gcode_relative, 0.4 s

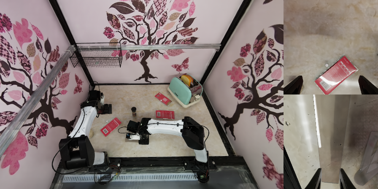R 144 50 59, 3 1 -100, 100 -4 3, 29. L 327 338 165, 45 3 -89, 8 -100 1, 92. Camera -129 64 881, 64 -1 -76, -2 -100 -1

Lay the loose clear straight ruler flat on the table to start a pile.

T1 G91 G1 X0.4 Y0.7 Z-14.0 A0.3 B0.1 C0.1 S24.6
T2 G91 G1 X0.0 Y0.0 Z0.0 A0.0 B0.0 C0.0 S92.0
